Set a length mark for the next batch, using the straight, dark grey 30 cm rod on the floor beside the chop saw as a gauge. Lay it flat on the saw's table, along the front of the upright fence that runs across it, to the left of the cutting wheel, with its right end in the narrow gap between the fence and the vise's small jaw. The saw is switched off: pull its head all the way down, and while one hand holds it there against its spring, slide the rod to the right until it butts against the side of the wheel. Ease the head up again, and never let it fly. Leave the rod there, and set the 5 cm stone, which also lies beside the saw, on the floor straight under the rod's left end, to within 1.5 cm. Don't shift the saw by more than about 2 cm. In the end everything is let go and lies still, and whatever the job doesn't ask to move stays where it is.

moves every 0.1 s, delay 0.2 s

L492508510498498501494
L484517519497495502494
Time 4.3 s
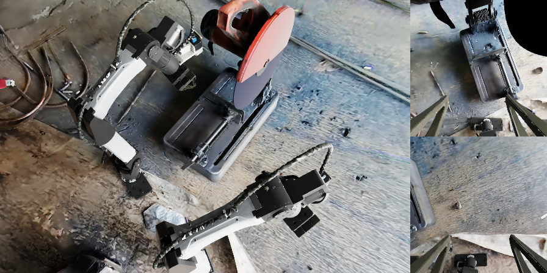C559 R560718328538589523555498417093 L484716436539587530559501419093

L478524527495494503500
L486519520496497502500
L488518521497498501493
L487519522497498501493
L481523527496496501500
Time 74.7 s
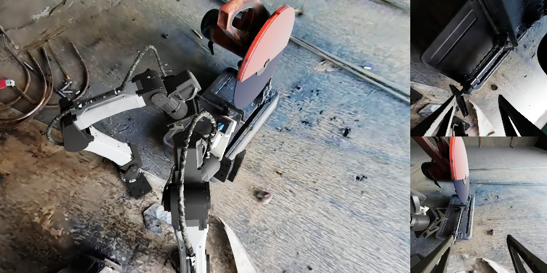C559 R518687355551547572582499442085 L492738404539591513591459511069

R517525486497502499500 L500495472502513502500
R510518491 L498496482502509501500
R511512491498501500500 L497496483502509501500
R515512491498503501500 L498497480502510502500
R523521485495507502500 L500496474502514501500
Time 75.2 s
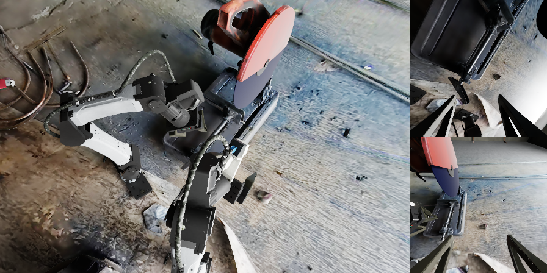C559 R523694348555549568579498438085 L493737395541591508591459497069

R523523482494508503505 L503496469502516501506
R522521482494508504505 L506499468502517502506
R518517486495506504500 L506501472502515502500
R516516486496506505500 L513505474502513503500
R514516485496506506500 L520507474502512503500
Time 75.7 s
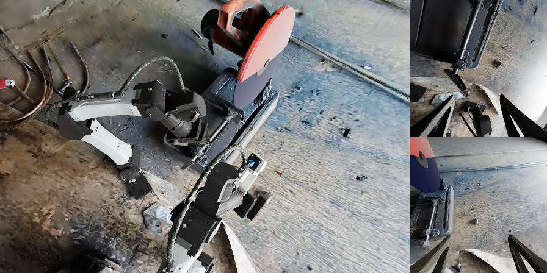C559 R534703339564556552566495425089 L495734383543591500588458478075

R516517483496507507500 L527508471501513503500
R510513490496503506500 L521506481501509501500
R509514491497503507500 L523509484500507501500
R510514489497504507500 L526511484500506501500
R513516482497508508500 L533516479499507503500
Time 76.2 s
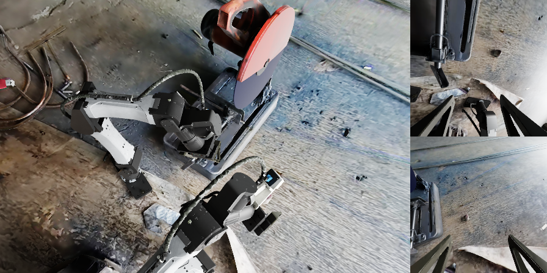C559 R541708330566563540554496416089 L503738372538592495586463464075

R510513488497505507500 L526514483499506503500
R508513488498504508500 L527515486498505502500
R508513485499506508500 L528515487498504502500
R510513479500509509500 L534520485498504503500
R507510486500505507500 L526518488498504503500
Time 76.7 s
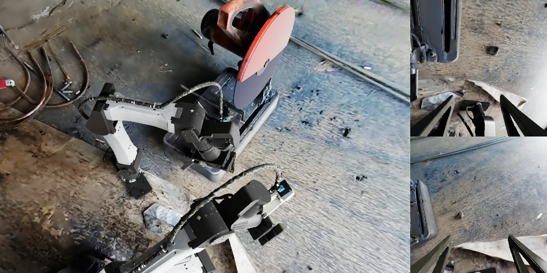C559 R545713323566569530544497410089 L514743366534594492585466460075

R503507496500500505500 L525520490498504504506
R500504503500497503500 L526520491498504504506
R499501504501497501500 L534523491498504505500
R499501503501497501500 L525522494498503505500
R499500503501497501500 L524523497498503505500
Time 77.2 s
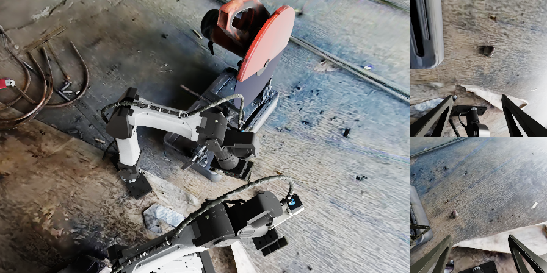C559 R548716317564573523535499406089 L528752361528595490585470457080

R499500504501497501500 L524522501498503506500
R499500503 L530524503498503506500
L523524505499502506500
L514524507499502507500
L511518507498502507500
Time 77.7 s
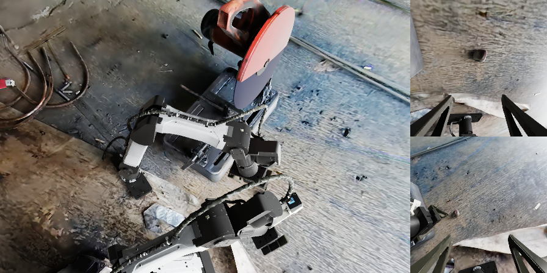C559 R547716318562574525538500407089 L540761360523596488585474455080

L511516508498502506500
L508517509498502507500
L502517508499502507500
L501515507499501507500
L499513506499501506500
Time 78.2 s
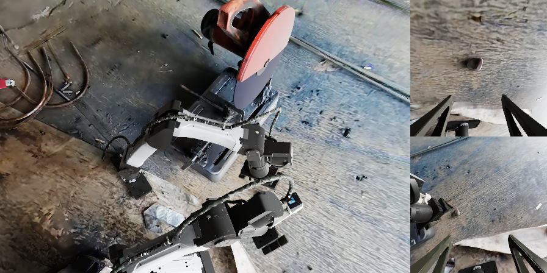C559 R547716319562574526538500408089 L547765362521597486585475454080

L499512506499501506500
L499513507499501506500
L500513507499501506500
L497512506499501506500
L495511505499500506500
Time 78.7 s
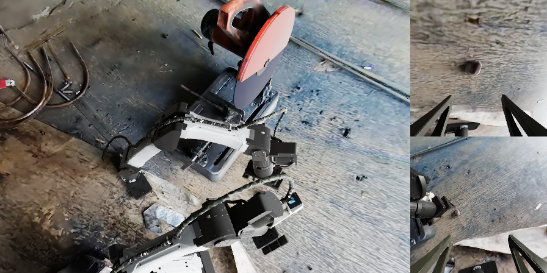C559 R547716319562574526538500408089 L550767362519597485585476453080

L493508505499500506500
L493507505499500505500
L493508505500500505500
L493508505500500505500
L493508504500500505500
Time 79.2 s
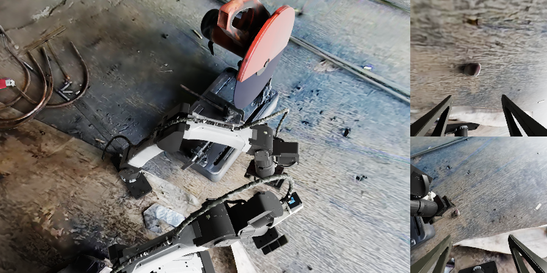C559 R547716319562574526538500408089 L550768363518597485585477453080

L495506502500500503500
L497503501
hold
hold
L502513499502505504500
